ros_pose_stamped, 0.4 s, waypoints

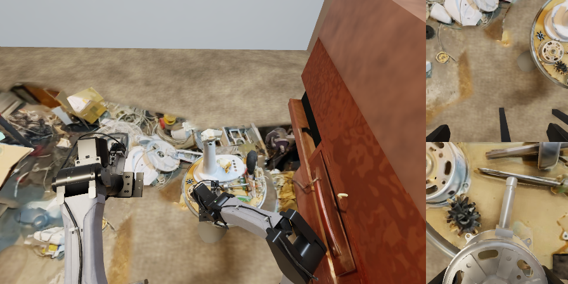R 297 -4 58, 41 -2 -91, 0 -100 2, 76. L 272 273 311, 46 -2 -89, 0 -100 2, 92. Camera -62 26 893, 66 -3 -75, -2 -100 2
right_pose: {position: {x: 0.2971, y: -0.0043, z: 0.0579}, orientation: {x: 0.978, y: 0.001, z: 0.207, w: 0.009}}
right_gripper: {position: 0.0761}
left_pose: {position: {x: 0.2719, y: 0.2733, z: 0.3110}, orientation: {x: 0.971, y: 0.004, z: 0.238, w: 0.010}}
left_gripper: {position: 0.0920}

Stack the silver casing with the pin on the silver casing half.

right_pose: {position: {x: 0.3425, y: 0.0305, z: 0.1083}, orientation: {x: 0.969, y: 0.116, z: 0.217, w: -0.023}}
right_gripper: {position: 0.0656}
left_pose: {position: {x: 0.2718, y: 0.2732, z: 0.3111}, orientation: {x: 0.971, y: 0.004, z: 0.239, w: 0.011}}
